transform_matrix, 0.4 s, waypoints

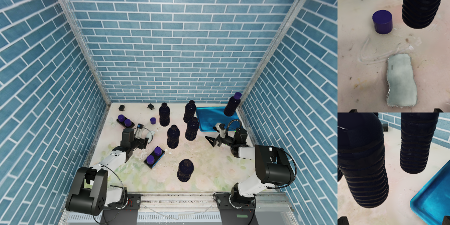R 369 -225 107, 65 71 -28, 74 -67 0, 93. L 344 223 90, 72 -30 -62, -38 -92 0, 72. Camera -115 70 882, 65 -2 -76, -1 -100 2
right matrix: 0.185 0.740 0.647 0.369 0.205 -0.673 0.711 -0.225 0.961 0.001 -0.277 0.107; gripper: 0.093
left matrix: 0.576 -0.384 0.721 0.344 -0.236 -0.923 -0.304 0.223 0.783 0.005 -0.622 0.090; gripper: 0.072

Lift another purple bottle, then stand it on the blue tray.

right matrix: 0.173 0.803 0.571 0.346 0.211 -0.596 0.774 -0.204 0.962 -0.013 -0.273 0.100; gripper: 0.094
left matrix: 0.575 -0.385 0.722 0.344 -0.236 -0.923 -0.304 0.223 0.784 0.004 -0.621 0.090
